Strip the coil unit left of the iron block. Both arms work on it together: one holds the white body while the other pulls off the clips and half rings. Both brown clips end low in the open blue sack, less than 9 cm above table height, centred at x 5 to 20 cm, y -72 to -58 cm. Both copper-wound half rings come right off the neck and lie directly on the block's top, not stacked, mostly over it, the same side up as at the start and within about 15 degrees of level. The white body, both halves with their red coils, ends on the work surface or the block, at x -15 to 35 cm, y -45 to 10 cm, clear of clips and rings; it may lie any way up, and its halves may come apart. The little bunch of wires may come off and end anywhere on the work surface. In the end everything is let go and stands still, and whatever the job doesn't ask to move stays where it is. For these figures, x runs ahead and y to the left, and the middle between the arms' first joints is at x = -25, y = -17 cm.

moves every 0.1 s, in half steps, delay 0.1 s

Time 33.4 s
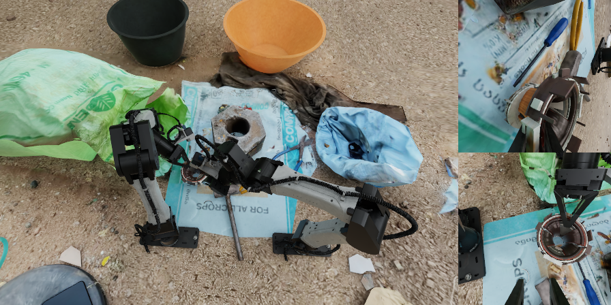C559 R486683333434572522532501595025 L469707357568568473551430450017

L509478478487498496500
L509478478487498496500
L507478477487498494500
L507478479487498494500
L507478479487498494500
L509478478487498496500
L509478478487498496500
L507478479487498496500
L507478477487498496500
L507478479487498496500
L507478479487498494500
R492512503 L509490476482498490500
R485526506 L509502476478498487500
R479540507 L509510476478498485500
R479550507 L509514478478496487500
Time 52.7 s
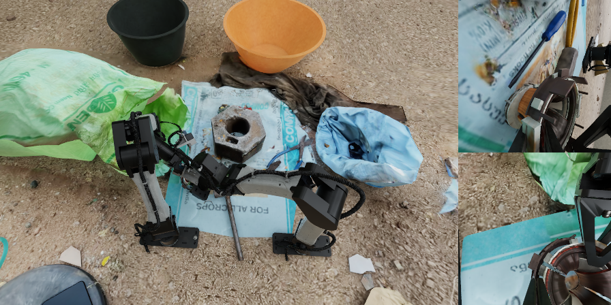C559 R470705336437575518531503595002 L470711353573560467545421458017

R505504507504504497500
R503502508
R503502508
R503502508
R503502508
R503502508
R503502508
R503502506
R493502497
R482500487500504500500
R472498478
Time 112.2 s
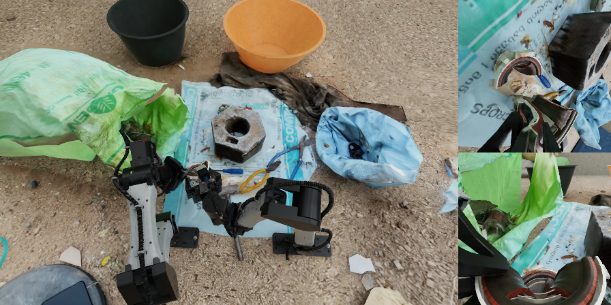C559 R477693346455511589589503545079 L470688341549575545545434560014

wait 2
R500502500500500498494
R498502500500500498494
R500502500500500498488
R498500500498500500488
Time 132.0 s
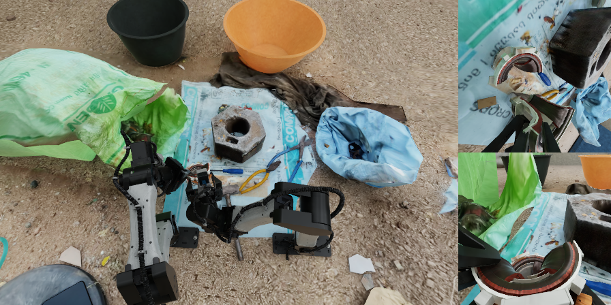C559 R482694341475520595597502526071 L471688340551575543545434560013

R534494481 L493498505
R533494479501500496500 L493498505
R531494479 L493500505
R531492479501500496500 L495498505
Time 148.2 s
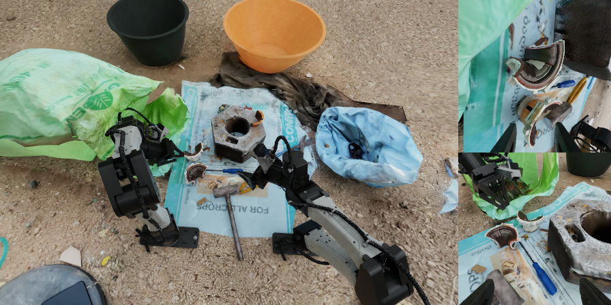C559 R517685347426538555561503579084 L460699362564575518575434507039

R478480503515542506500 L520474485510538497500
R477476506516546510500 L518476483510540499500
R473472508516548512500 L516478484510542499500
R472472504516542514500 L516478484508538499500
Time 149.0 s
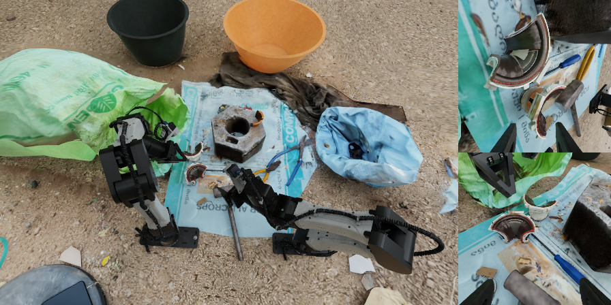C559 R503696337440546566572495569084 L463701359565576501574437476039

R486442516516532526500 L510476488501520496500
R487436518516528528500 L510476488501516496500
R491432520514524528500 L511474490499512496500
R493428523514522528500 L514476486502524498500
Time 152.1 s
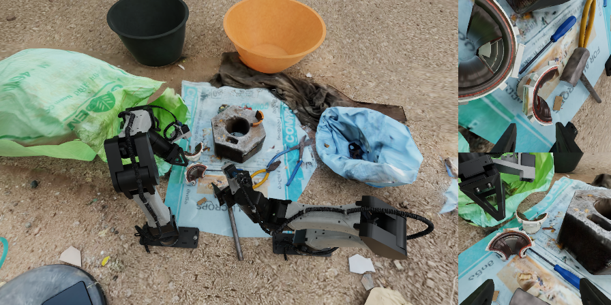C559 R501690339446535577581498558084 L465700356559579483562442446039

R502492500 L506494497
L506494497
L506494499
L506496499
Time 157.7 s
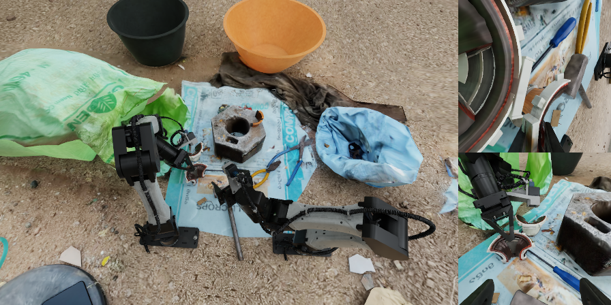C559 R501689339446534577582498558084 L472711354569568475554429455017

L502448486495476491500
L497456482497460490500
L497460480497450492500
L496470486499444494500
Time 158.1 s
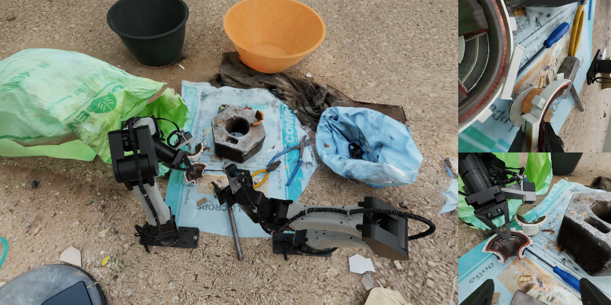C559 R501689339446534577582498558084 L471707351573566482558426465017

L497476496503442495500
L496478501505440495500
L497480505505440495500
L495480509505440495500
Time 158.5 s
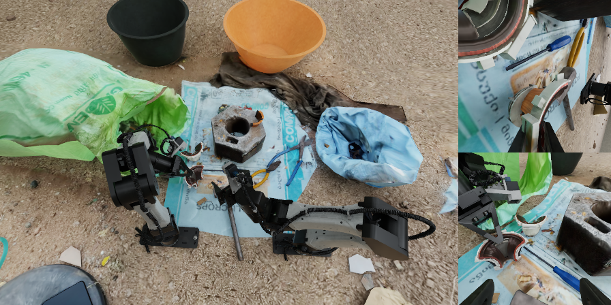C559 R501689339446534577582498558084 L470706348575566500565427480017

L496482511505440495500
L496482511507442495500
L496482513509442495500
L494480515510446497500
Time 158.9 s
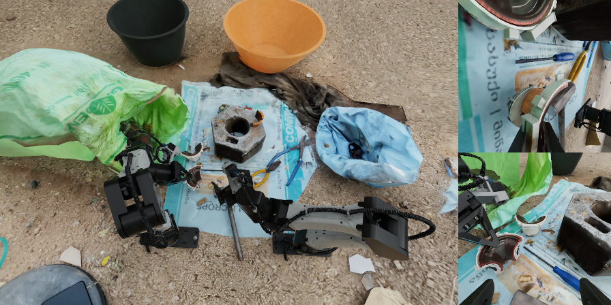C559 R501689339446534577582498558084 L470707345571567520569427499017

L494480517510448497500
L493478519510450497500
L492482517510452497500
L492484517510454499500
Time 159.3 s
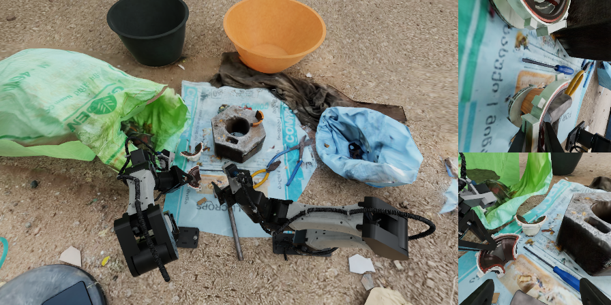C559 R501689339446534577582498558084 L471706342564567538565427519017

L489484518510454501500
L489484520510456502500
L487484520510458502500
L487482522511458504500
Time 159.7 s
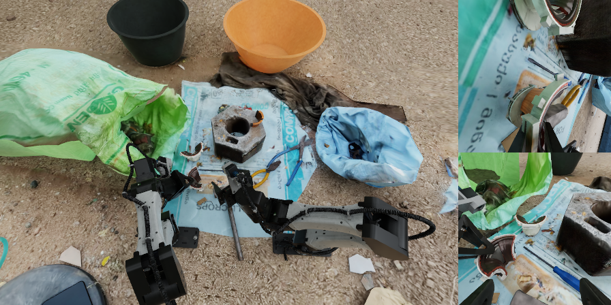C559 R501689339446534577582498558084 L472707340556567549560426531017

L485482524511458504500
L484480527513456506500
L480478529513454506500
L478476532515454506500
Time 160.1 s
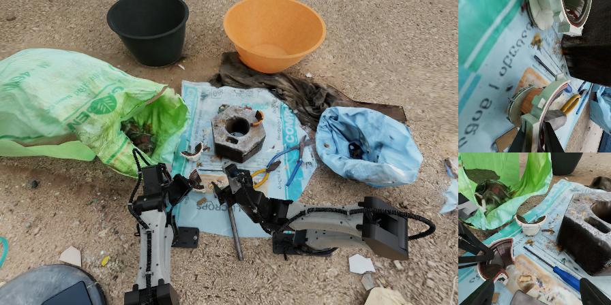C559 R501689339446534577582498558084 L474708338548568555556428541017

L476472532517452506500
L475470534517452506500
L475468534519452505500
L473468534519450503500
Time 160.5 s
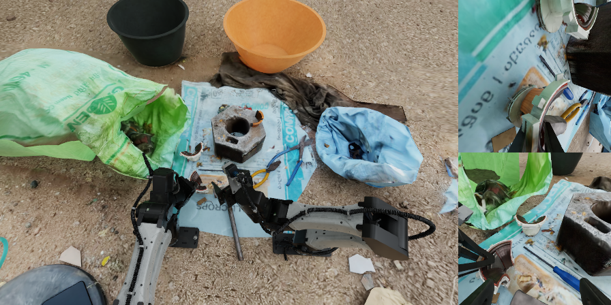C559 R501689339446534577582498558084 L475708337539570559552430548017

L473468534521448503500
L469464537522456501500
L468460541524462500500
L468458543526468498500
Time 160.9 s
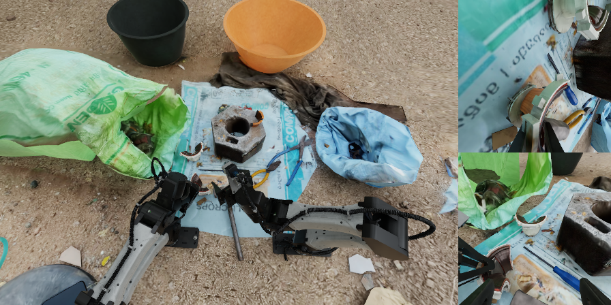C559 R501689339446534577582498558084 L475710336532572561550432554017

L476456542526476498500
L484456539526482498500
L485456537526484498500
L487456536526486498500
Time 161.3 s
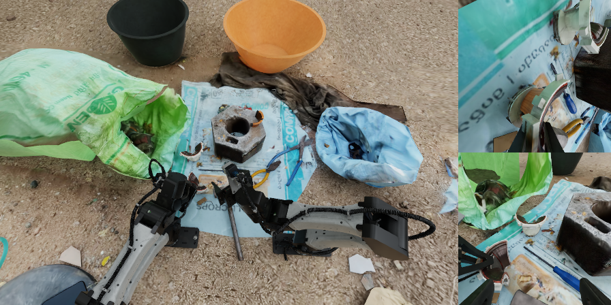C559 R501689339446534577582498558084 L473710337528572563546432557017

L487456536526486498500
L489456536526488498500
L489456536526488498500
L489456536526488498500
L489456536526488498500
L489456536526488498500
L491458534524488498500
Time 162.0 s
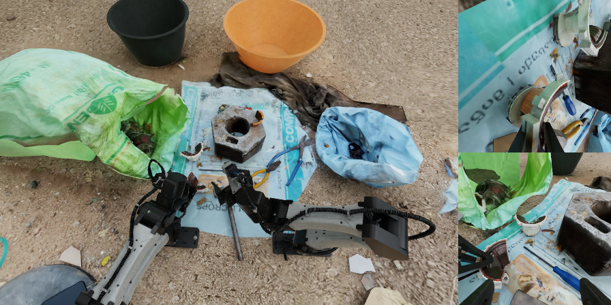C559 R501689339446534577582498558084 L473709337527572564545432557017

L495460531522492499500
L500464526518494497500
L504466524516498496500
L505468521516498496500
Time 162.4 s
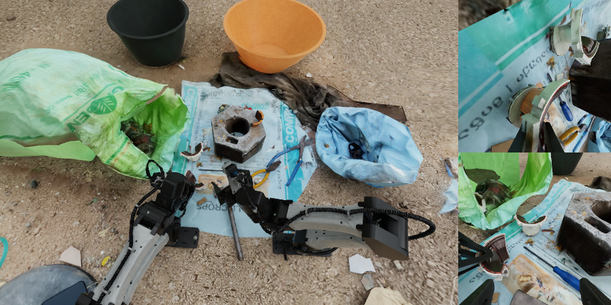C559 R501689339446534577582498558084 L471708339523570567545431557017

L507468521516500496500
L507468521516500496500
L507468521515500494500
L507468519515500494500
L509468519515500494500
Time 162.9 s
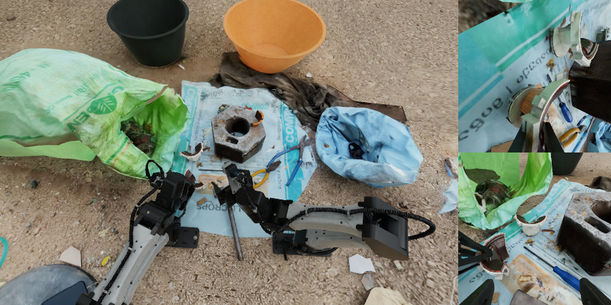C559 R501689339446534577582498558084 L471708339522570568544431557017

L511468519516502496500
L509470519514502496500
L509470519514500496500
L509476519509500495500
L511482519503502495500
L511488517501502496500
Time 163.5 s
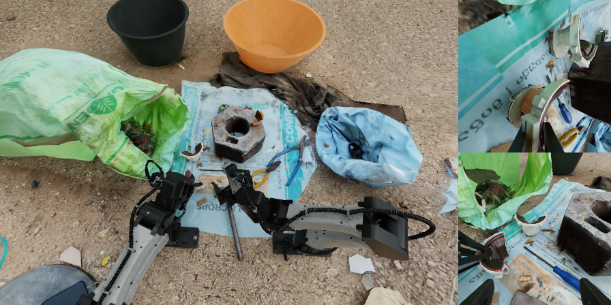C559 R501689339446534577582498558084 L470708339522570568544431558017

L513492516499502494500
L517488518505504493500
L517488518509506493500
L516494516509506493500
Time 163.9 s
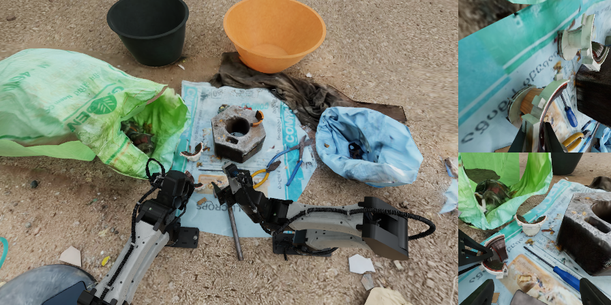C559 R501689339446534577582498558084 L470710339520573565544434561017

L516500514509506493500
L514498512507506495500
L514498510505506495500
L513496508505506495500
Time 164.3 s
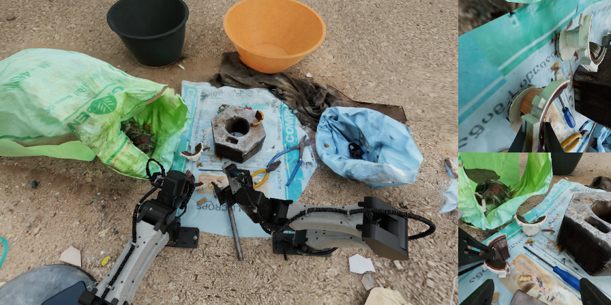C559 R501689339446534577582498558084 L470710340521572566543432560017

L513496506505506495500
L511496506503506495500
L511496506503506495500
L511496506504506497500
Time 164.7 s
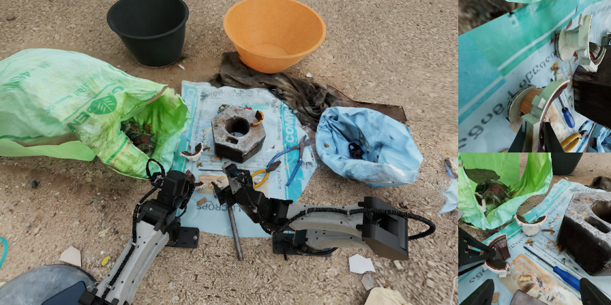C559 R501689339446534577582498558084 L470710340521572566542432560017

L513496506504506497500
L513496506504506497500
L511496506504506497500
L511496506504506497500
L511496506504506497500
L511496506504506497500
L513496506504506497500
L511496506504506497500
L511496504504506497500
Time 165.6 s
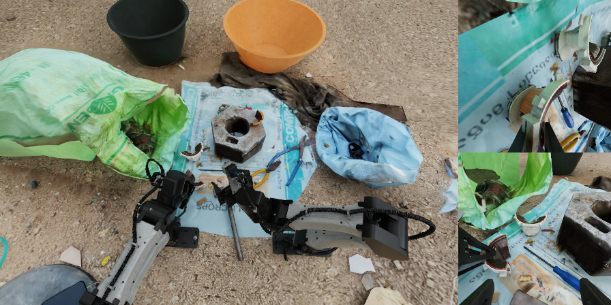C559 R501689339446534577582498558084 L470710341522571567542432560017

L509496505504506497500
L511496504504506499500
L511496504504506499500
L511496504504506497500
L509496505504504497500
L509496505504504497500
L509496505504506497500
L509496505504504497500
L511496504504506497500
L509496503504506497520
L502496502504504497520
L504498501504506499513
hold
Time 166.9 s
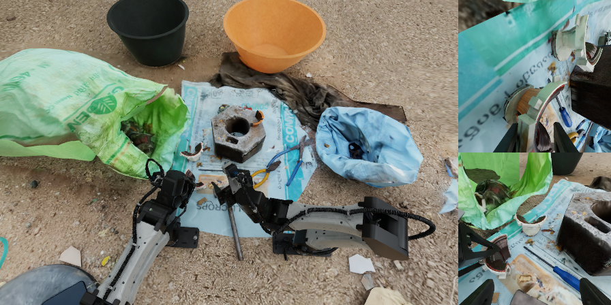C559 R501689339446534577582498558084 L470709341522570568541430559036

L502490484500506500500
L498476472498506500500
L495462464493504507500
L494454460486504514500
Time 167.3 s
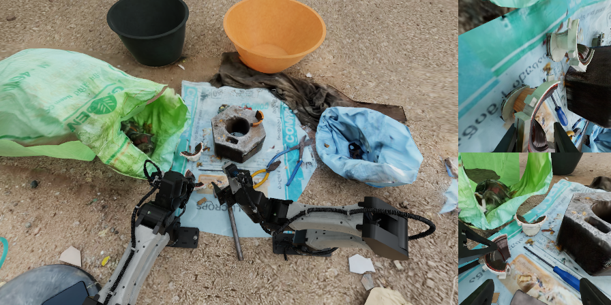C559 R501689339446534577582498558084 L470706340523568569541428557036

L491456469479502523500
L481470479470498533500
L472490488470504531500
L469498493477514524500
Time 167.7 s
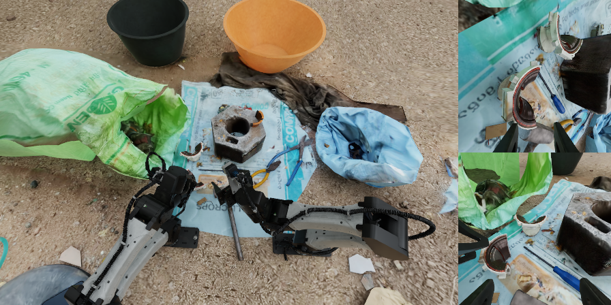C559 R501689339446534577582498558084 L472699338521575563549436559036

L473504492483526519500
L490502489482540515500
L506502489481552511500
L509500491483556507500
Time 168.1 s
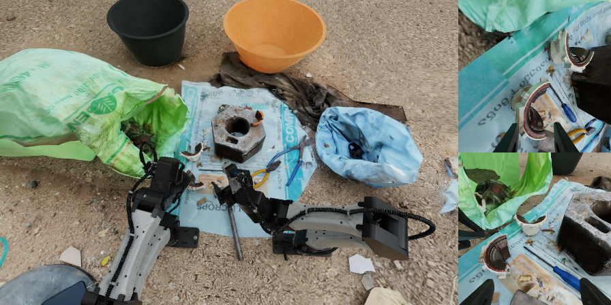C559 R501689339446534577582498558084 L465699340516581556558447562036

L511498490486558502500
L513496492490562498500
L515494494491564495500
L518492495493564493500
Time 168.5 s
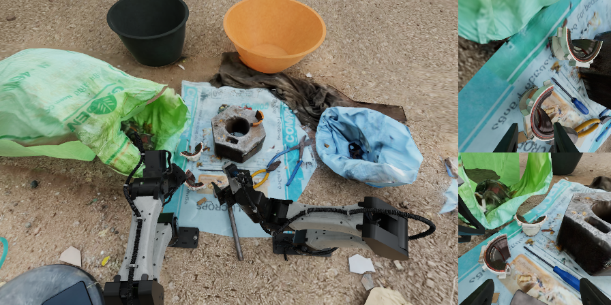C559 R501689339446534577582498558084 L462700342523585547570452553036

L520490497495568493500
L520488499495570491500
L518488501495570491500
L518488501495570491500
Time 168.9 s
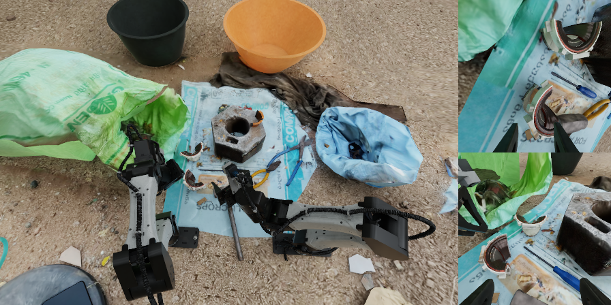C559 R501689339446534577582498558084 L461700345535587535582453534036

L520488499493570491500
L520486497492568489500
L519488495490566485500
L519488493489562479500
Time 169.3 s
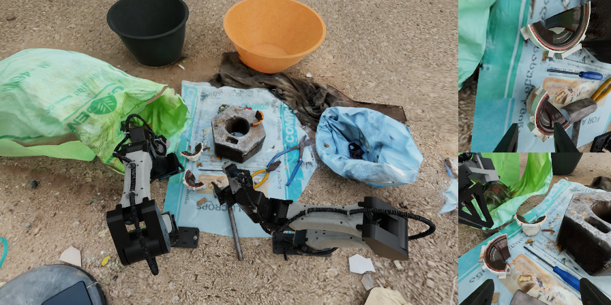C559 R501689339446534577582498558084 L461700349542588523588454512036

L521488491488560473500
L523488489485560470500
L526486486484556472500
L528486484484552476500
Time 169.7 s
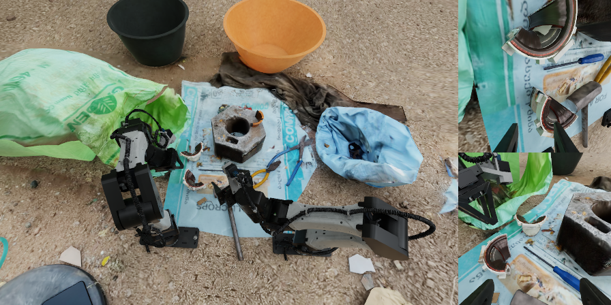C559 R501689339446534577582498558084 L460702353551586505585450486036

L529482477485544480500
L531484475481542483500
L531486475480542485500
L529488476478542487500
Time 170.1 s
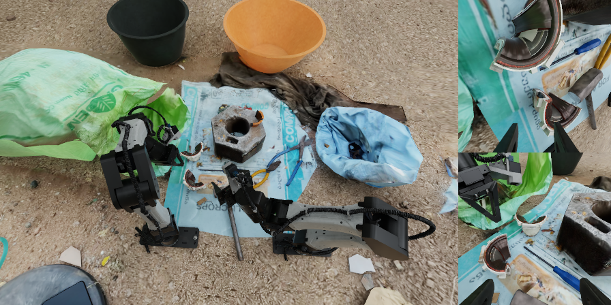C559 R501689339446534577582498558084 L460702356553584497580448472036

L522488468478530489500
L518486461478518491500
L516484457476510491500
L516484459476508491500
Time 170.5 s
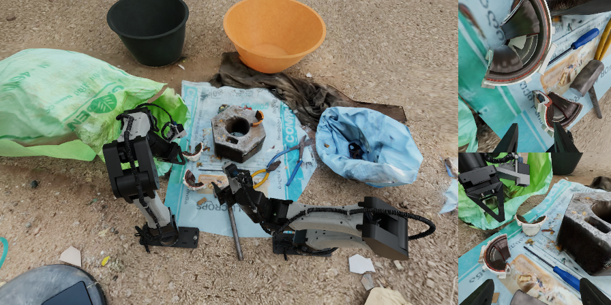C559 R501689339446534577582498558084 L461702357553584490576448462036

L516484461478506491500
L517486463478506491500
L519486463478506491500
L519486463478504491500
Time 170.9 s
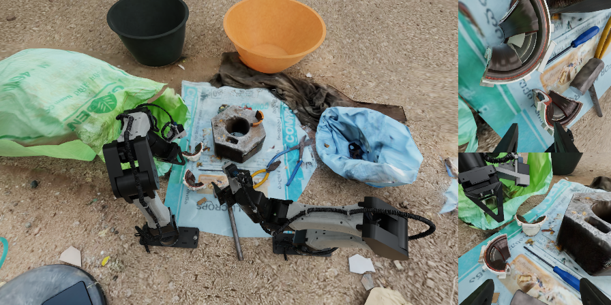C559 R501689339446534577582498558084 L461702357553584489576448461036

L519486463478504491500
L517486463478504491500
L517486463478504491500
L517486463478504491500
L517486463478504491500
L517486463476504491500
L517486465478504491500
L515488467481504493500
L512488470483502492500
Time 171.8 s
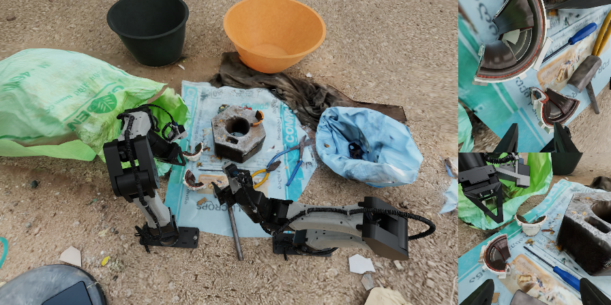C559 R501689339446534577582498558084 L462702356553583486575446462036

L512488472485502492500
L510488474485502494500
L510490474485500494500
L510490474485500494500
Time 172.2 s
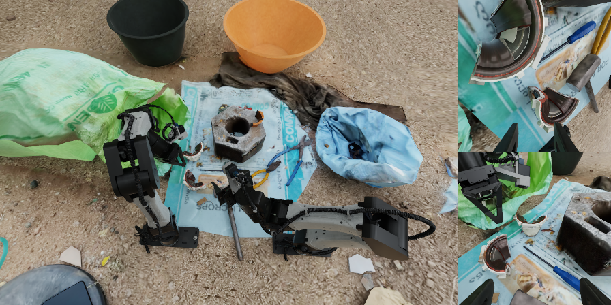C559 R501689339446534577582498558084 L462702355553583485575446461036

L510490474485500494500
L510490474485500494500
L510490474485500494500
L510490474485500494500
L511490476485500494500
L510492482489500494500
L506494489493500495500
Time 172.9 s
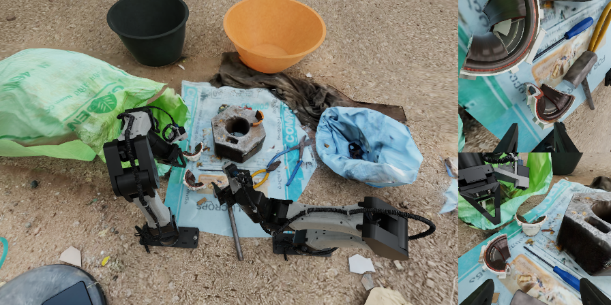C559 R501689339446534577582498558084 L463701353554582482574443464036

L505494493
L505494495
L505494495
L513512494495502491500
L519524493492502487500
L519528493492502487500
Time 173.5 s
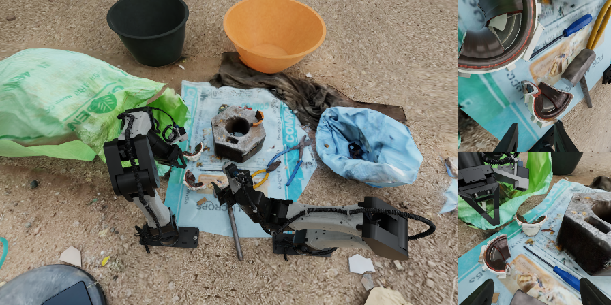C559 R501689339446534577582498558084 L463702353555581479573441465036

L523530493494502487500
L521528495498502488500
L522528499500502488500
L518526499500500488500
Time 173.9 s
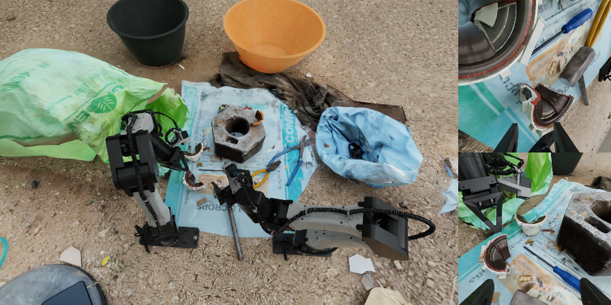C559 R501689339446534577582498558084 L465705351558578475570437466036

L518524499502500490500
L518524499503498491500
L520522497503498493500
L520522497503498495500
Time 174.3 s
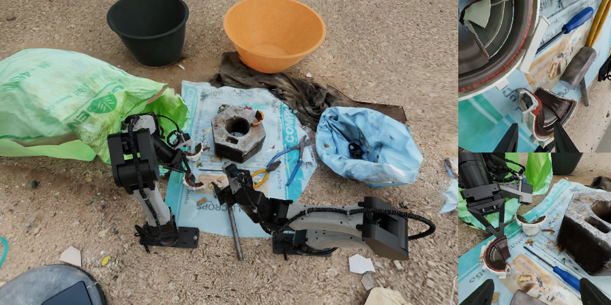C559 R501689339446534577582498558084 L467708351559576474568435466036

L516516500
L512510502501496496500
L509506503501494496500
L509506503499494496500
